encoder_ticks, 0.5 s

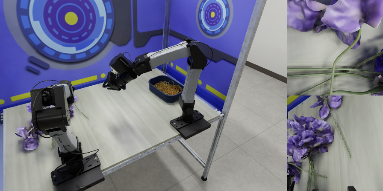R joints 67 86 69 -24 25 70, 233 54 229, 66 46 -59, -1 -79 -62, 29. L joints -15 69 41 -47 -32 -89, 243 336 104, 35 45 -82, 93 -26 25, 22. Camera -581 316 765, 70 -41 -58, -51 -86 0
2809,3029,2836,1775,2338,2850,29,1880,2836,2519,1514,1689,1037,22

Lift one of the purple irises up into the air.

2812,3034,2851,1770,2349,2857,28,1877,2844,2504,1537,1676,1034,22
